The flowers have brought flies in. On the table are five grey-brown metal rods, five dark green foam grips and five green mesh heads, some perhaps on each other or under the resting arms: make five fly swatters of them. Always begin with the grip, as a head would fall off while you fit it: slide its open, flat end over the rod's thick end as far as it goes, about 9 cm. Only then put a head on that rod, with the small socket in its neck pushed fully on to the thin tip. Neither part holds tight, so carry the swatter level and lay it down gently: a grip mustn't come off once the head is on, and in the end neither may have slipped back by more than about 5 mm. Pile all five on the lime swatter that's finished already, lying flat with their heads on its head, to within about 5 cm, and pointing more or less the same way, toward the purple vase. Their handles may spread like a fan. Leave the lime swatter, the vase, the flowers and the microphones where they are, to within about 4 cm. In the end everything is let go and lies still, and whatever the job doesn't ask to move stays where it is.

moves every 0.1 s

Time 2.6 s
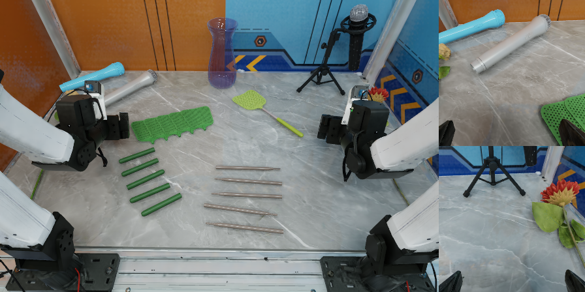C547 R586616383528537589596492473095 L421617389489538592599510508094

R493500496497495500460 L504501497496504500460
R486500492495490501460 L507502495491508501460
R474499484490481500460 L514504489484516502460
R463500479486473500474 L519503487478523503477
R456504474481468499484 L522505485474527504486
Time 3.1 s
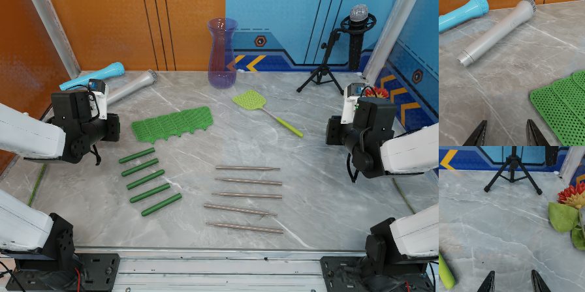C547 R579613380512542590599491490032 L424617387500550586599512494034

R452511470478465498500 L525511480469530505500
R451514469476464496500 L528518474466531507500
R450511469477464495500 L527520469465531508500
R449508468477463494500 L526519467466531510500
R450507466478463493500 L526520465465531511500
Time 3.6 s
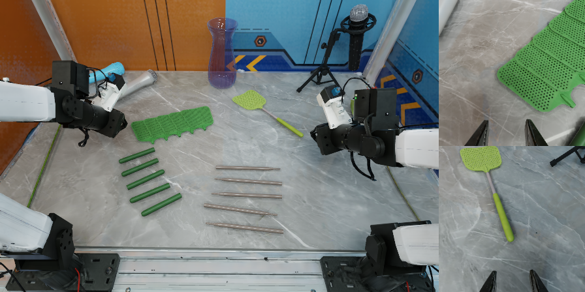C547 R562615371480564574594490534031 L432618382518577561589514457032

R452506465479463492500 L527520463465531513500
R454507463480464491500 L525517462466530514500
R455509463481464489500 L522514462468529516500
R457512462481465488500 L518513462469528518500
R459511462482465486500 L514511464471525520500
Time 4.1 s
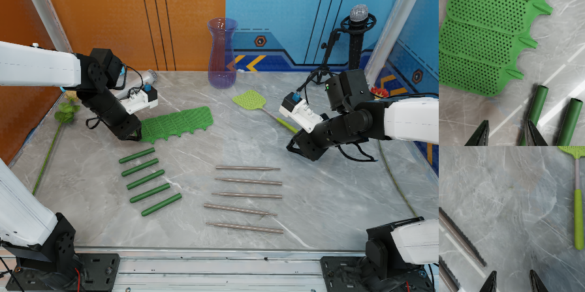C547 R544617361462581545568491573031 L443623374517596524565507424032

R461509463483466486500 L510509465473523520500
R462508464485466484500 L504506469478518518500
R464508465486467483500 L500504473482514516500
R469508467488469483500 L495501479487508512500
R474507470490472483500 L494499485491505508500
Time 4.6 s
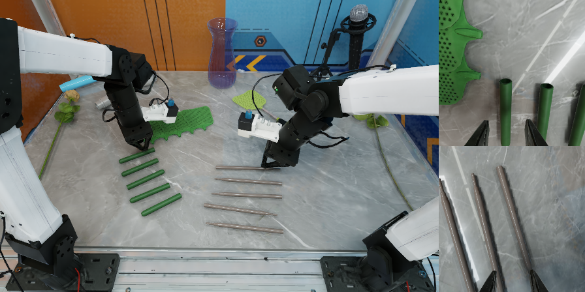C547 R526620350465593514529496596031 L447625368503600503547502412032

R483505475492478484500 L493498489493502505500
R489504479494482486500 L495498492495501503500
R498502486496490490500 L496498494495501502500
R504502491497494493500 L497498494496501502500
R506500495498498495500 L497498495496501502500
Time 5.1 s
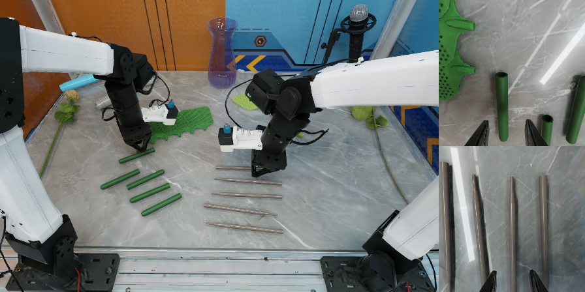C547 R520621345473596505511498599031 L446625367500600501546500411032

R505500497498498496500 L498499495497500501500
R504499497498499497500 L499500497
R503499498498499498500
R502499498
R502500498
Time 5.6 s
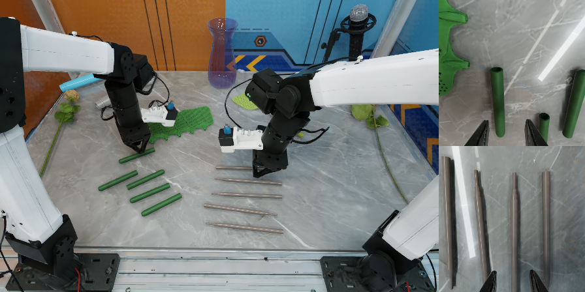C547 R521621345475597503510499599031 L446625365499600498546499411032

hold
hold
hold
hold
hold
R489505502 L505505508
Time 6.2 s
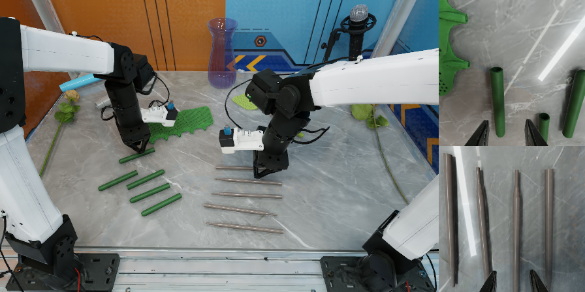C547 R521621344476597503510500600031 L446625365499600498546499411032

R478510504 L511510514
R468516506 L513520518
R462518507 L514526518
R468519509502504501500 L509523512
R475521509503504502500 L506516510503499499500
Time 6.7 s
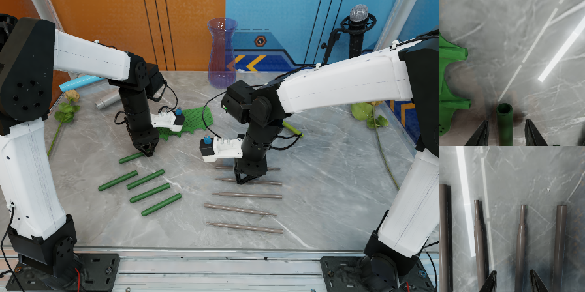C547 R511628345478598500507502600031 L449633370498600496545497411032

R485518508503504502500 L504507507503499499500
R491515506502504502500 L502504503
R495510504501503502500 L501504500
R498508501 L501503499
R500506499 L501503498
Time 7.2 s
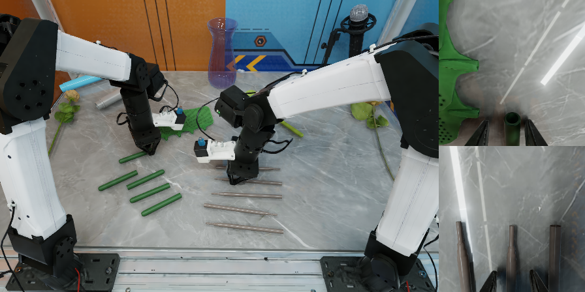C547 R508632347476597502508500600031 L450634372499600498545499411032

R501506497 L501503498
R502506497 L500503498
R502506497 L500503498
R502505497 L499503497
R501503498 L499502497
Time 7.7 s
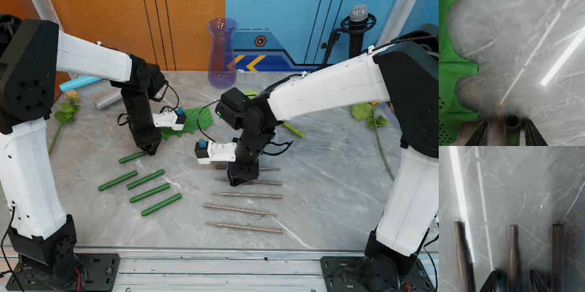C547 R508633347476597502510500600031 L450634372499600499546499411032

L499501497
L500501498
hold
hold
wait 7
R500500499500500500469 L499501499500500500467
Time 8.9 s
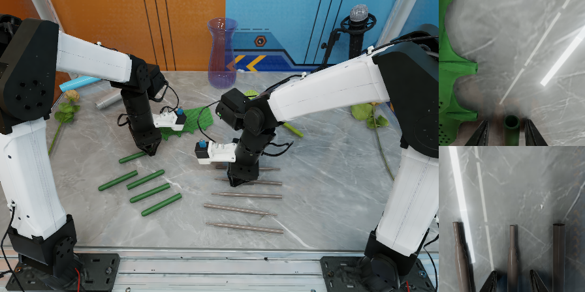C547 R508633347476597503510500599021 L450634372499600499546499411023

R500500499500500500469 L499501498500500500467
R501500499500500500488 L499500497499500500487
R500500499500500500492 L499498498499500500488
R500500499500500500492 L499498498499500500488
R501500499500500500492 L499498498499500500488
L499498498
L499498498
L499498498
L499498498
L500498498
L500498498
L500498498
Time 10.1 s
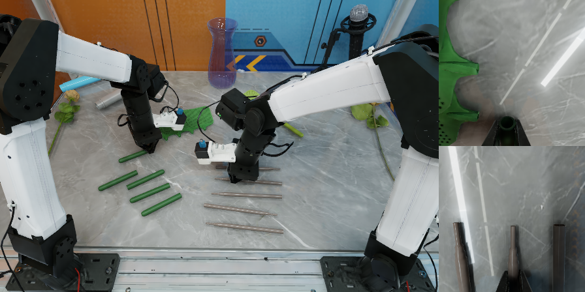C547 R508633347476597503510499599009 L450634372499600499546500411012

L499498498
L500498499
L501498502
L502498504
L502498505
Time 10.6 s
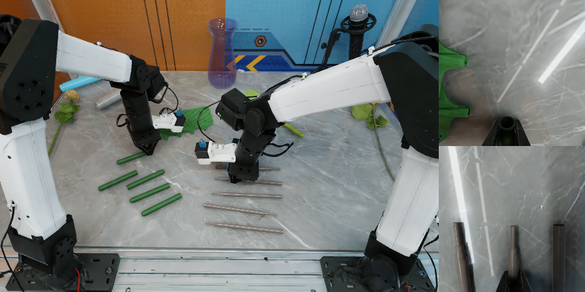C547 R508633347476597503510499599009 L449634370498600496546497411012

L502498505
R499486501 L502484505
R499473501 L503471505
R495457509493509500492 L513454496496491495490
R487441520488516502492 L523441488492482492490
R480443530484524505492 L532446476486474488490
R485461530478529505492 L536458465481469485490
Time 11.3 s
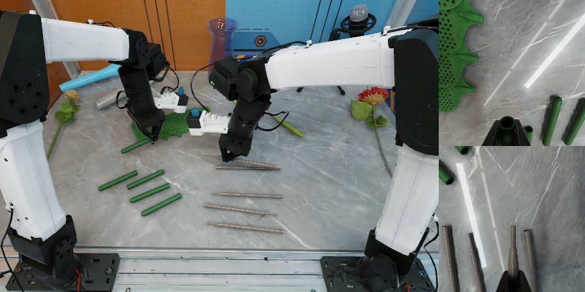C547 R502617354472596498523508597009 L457619369508599491558488419012

R492480523472532504492 L536469459478467483490
R492485519470532506492 L538471460478465481490
R486478522473533510492 L541469464482464479490
R482473526475533514492 L543468465484464477490
R480471528477533517492 L544469466486464475490
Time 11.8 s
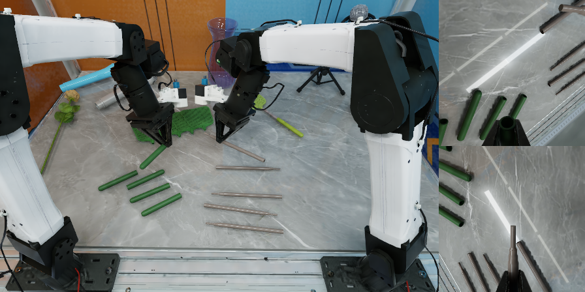C547 R499612364459590482556540573009 L469610353536590477578457454012

R480472529479533519492 L546470472488464474490
R479473531481533521492 L547470476491464472490
R476471535484533523492 L548469481494463471490
R474471539487533525492 L547469486497464471490
R475470540490533527492 L547467491499465471490
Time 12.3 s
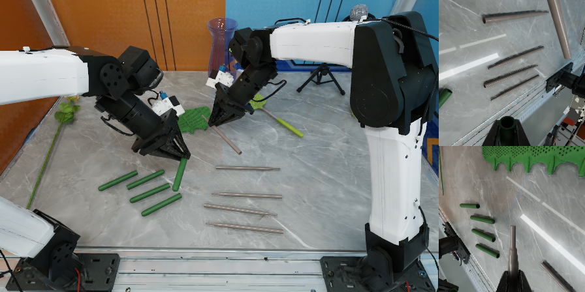C547 R494608372435574483568566532009 L483602337566574490574433493012

R476465541494532527492 L543472506501470475490
R477454543500531528492 L539477518502475479490
R478448542505526526492 L526483533503481485490
R481448539508521523492 L514487538504487491490
R486454533509514518492 L506490537504492494490
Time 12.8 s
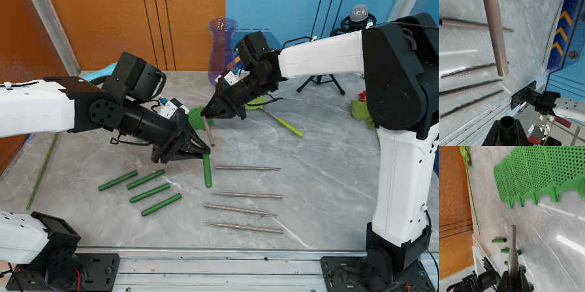C547 R489606380419559502559581503009 L493599339579561505561421510012

R491461525509508513492 L503492534504495496490
R494465519509504509492 L504487526506497496490
R497468515509502507492 L506484518507499495490
R498470513509501506492 L507484513507500496490
R498470513510501506492 L506485512507500496490
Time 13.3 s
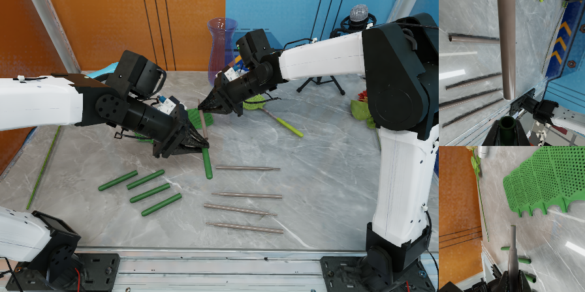C547 R488603383417555506555583501009 L492600343578562507560422514012

R498472512509501506492 L506485512507500496490
R498477510507501504492 L506486512506500496490
R498485507505500503492 L505488511506500497490
R499494504 L503492508504500498490
L501498504
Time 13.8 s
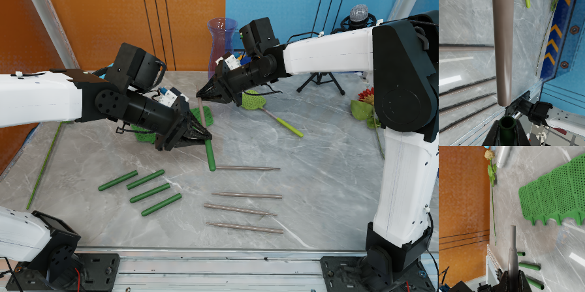C547 R487596386414550511551586507009 L494596346581558510558419510012

R501503500
R500503499
R500503499
R500503499
R500503499
R500503499
R500503499
R500503499
R500503499
R500503499 L498503499509506502490
R500503499 L497505499518512503490
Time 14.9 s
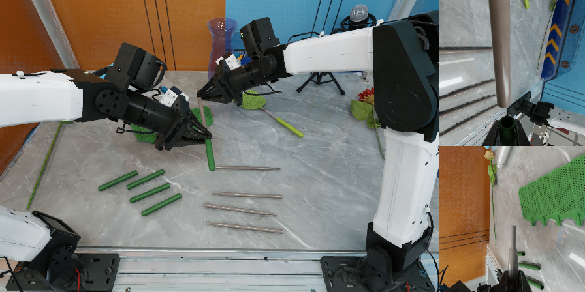C547 R487596386414550511551586507009 L494596346581558510558419507012

R500503499 L496505506524516504490
R500503499 L494506511526518505490
R500503499 L495506510519514504490
R500503499 L498502507512510502490
R500503499 L501498503507506500490
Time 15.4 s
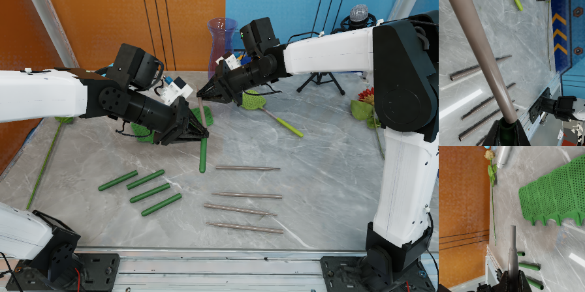C547 R487596386414550511551586507009 L492598350580559511560423479012

R500503499 L501497503503504500490
R500502499 L500499503
R500502499 L500499504
R500502500 L499500502
R500502500 L499500502
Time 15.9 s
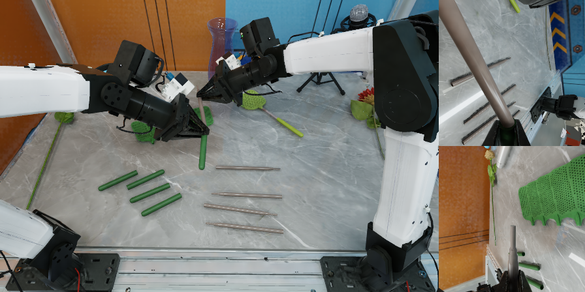C547 R487596386414550511551586507009 L492598352580559510559424474012

R500502500
R500502500
R500502500
R500502500
R500502500
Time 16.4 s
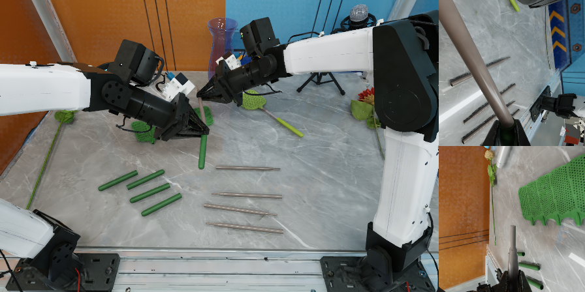C547 R487596386414550511551586507009 L492598352581559509559423474012

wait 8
L501499501
L502498500
L503497500
L505495499
L506495499
L506494499
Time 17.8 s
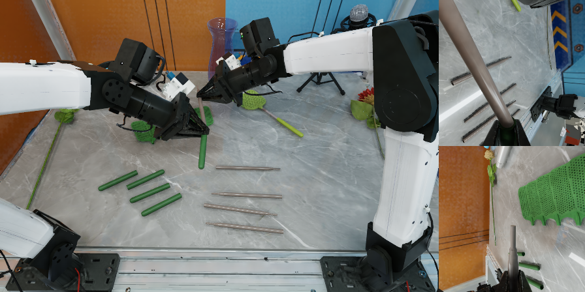C547 R487596386414550511551586507009 L492598352580560510560424475012

L506494499500499499490
L506494499498498498490
L506493500494495497490
L506493500490492496490
L505493502487490495490
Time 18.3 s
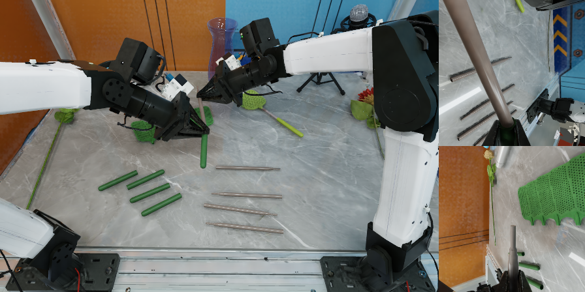C547 R487597386414550511551586507009 L492597352579560510561422484012

L504495503485489495490
L503495504487490495490
L502496505490492496490
L502495504494495496490
L502495504497496497490
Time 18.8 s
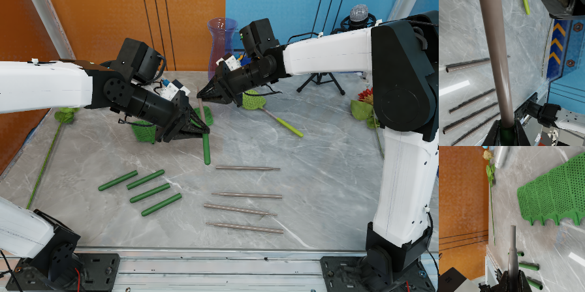C547 R487597386414550511551586506009 L493598352580560509560420500012

L502495504499497498490
L502495504
L502495504
L502495504
L502496504
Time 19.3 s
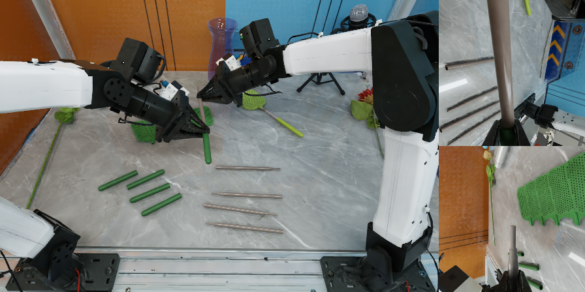C547 R487597386414550511551586507009 L493598352580560509560420504012

L502496504503500498490
L502496504503500499490
L502496504503500499490
L501496504503500499490
L501496503
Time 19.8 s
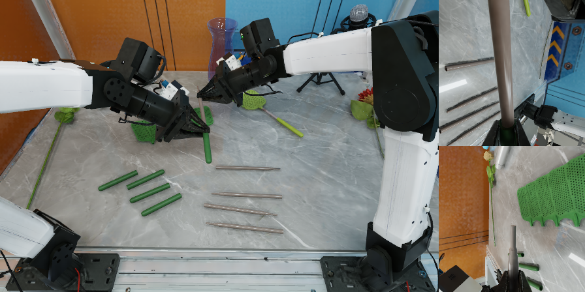C547 R487597386414550511551586507009 L493597353580560509559420504012

L501496503
L501497502
L501497502
L501497502
L501497501
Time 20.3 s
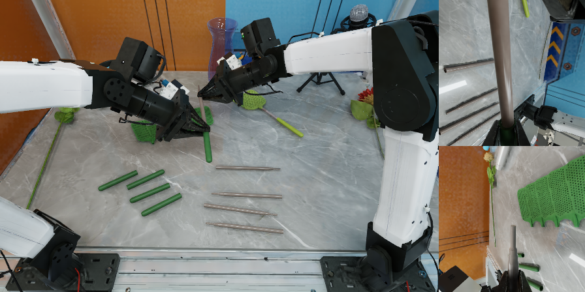C547 R488597386414550512551586506009 L493597353580559510559419503012

L501498501
L500498501
L500498501
L500498501
L500498501
L500498501
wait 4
L500499496498498499490
L501499491495496498490
L501500488495496499490
L501500485496497499490
L501501482497499499490
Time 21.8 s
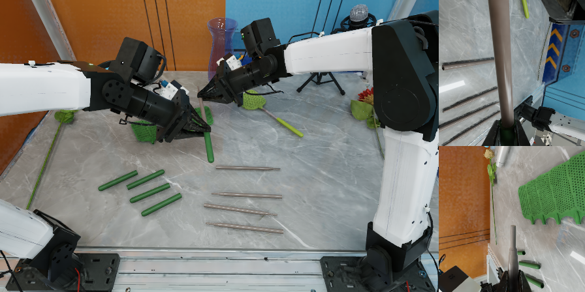C547 R488597386414550510550586506009 L493597352580559511559419506012

R501500502 L501502479
R501501503 L501503477497500499490
R501501504502502499492 L501505476496500500490
R500500505502502499492 L502507478494501500490
R500500505502503500492 L502509479493502500490
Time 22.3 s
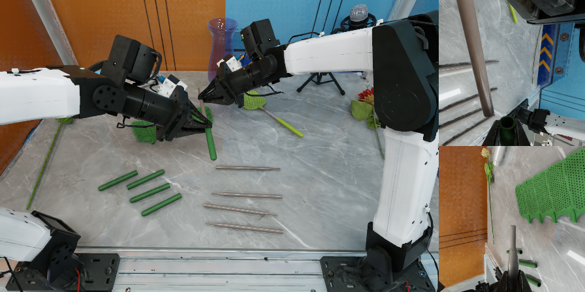C547 R488598385415552510552585506009 L494591351582554518555416500012

R499497504 L498518482490502503490
R498495503 L495527484487502505490
R497491504 L494529485485503506490
R497491503 L494530487485503506490
R498493502 L495529485485504506490
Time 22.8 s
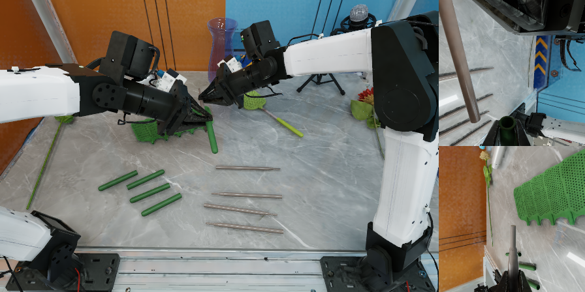C547 R488598386415551512552585506009 L494590354583552521553415499012

R499494501 L496528480485504506490
R499495500 L497527476485505506490
R500496500 L497527476485505506490
R500496499 L497528475485505506490
R500496499 L497529475484504506490
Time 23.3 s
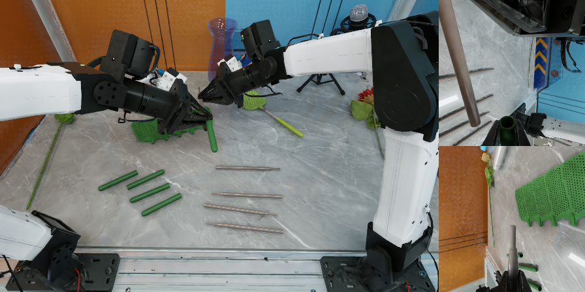C547 R488598386415551512552585505009 L494590355583552520553415499012

R500497499 L497528477485504506490
R500497499 L496525480487502506490
R500497500 L495521483489502505490
R500497500 L495516487492501504490
R500497500 L496511492495500503490
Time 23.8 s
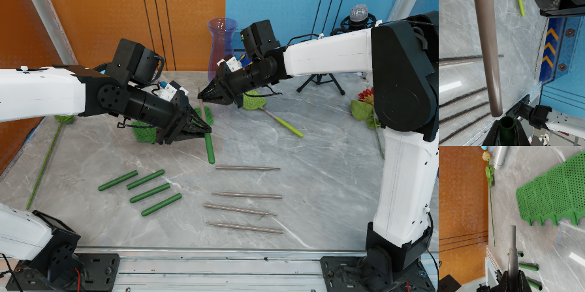C547 R488598386414550512551586506009 L493596350581557512557418506012

R500498500 L498506496497499502490
R500498500 L499502499
R500498500
L500499502
L500499502
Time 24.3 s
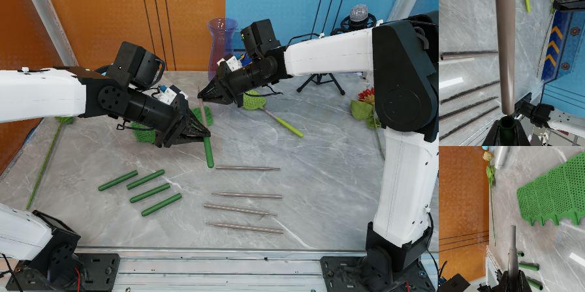C547 R488597386414550512551586506009 L493597349580559510558419508012

L500499502
L500499502
L500499502
L500499502
L500498502
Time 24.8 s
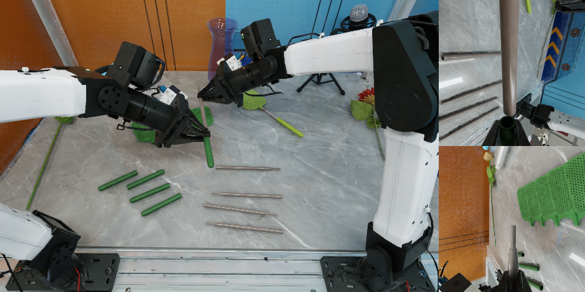C547 R488597386414550512551586506009 L493597349580559511558419509012

L500498501
L500500501509507501490
L500502500516513503490
L500502502523518504490
L499503504526520504490
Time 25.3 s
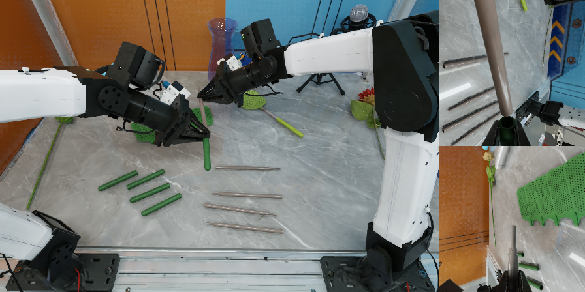C547 R488597386414550512551586506009 L493597349580559511560421492012

L499502505519515503490
L499501505512510502490
L499499506507506501490
L499497507504504500490
L500496508503503499490
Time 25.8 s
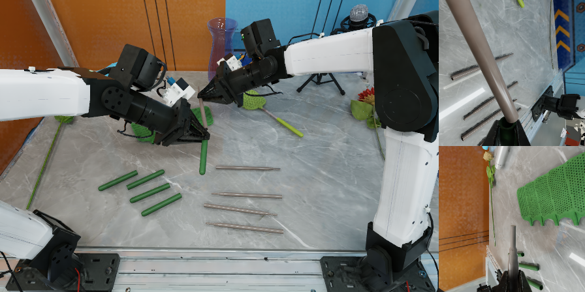C547 R488597386414550512551586506009 L492600350579561510561424477012

L500494508502502499490
L501492508502502498490
L501491508501502498490
L501492506501502498490
L502493504501502498490
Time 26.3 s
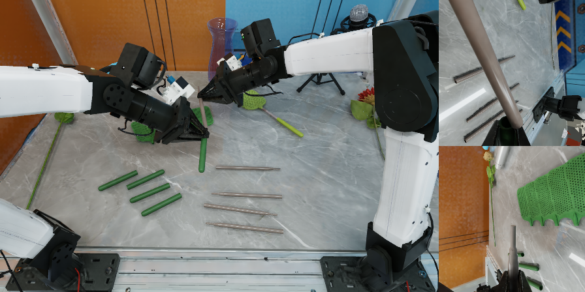C547 R488597386414550512551586506009 L492600351579561510561425476012

L502493505502502498490
L502492505501502498490
L502492505501502498490
L502493504
L501494504503501499490
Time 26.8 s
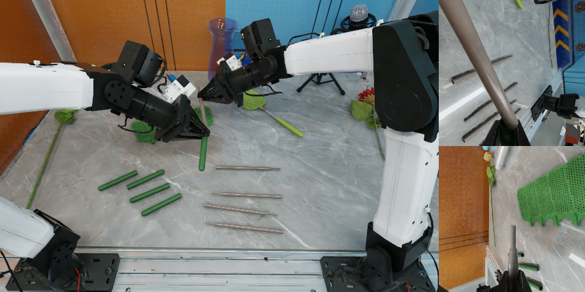C547 R488597386414550512551586507009 L492599352579560508560424476012

L500496503
L500497503
L500498502
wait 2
L501499500
L502497500
L503496499
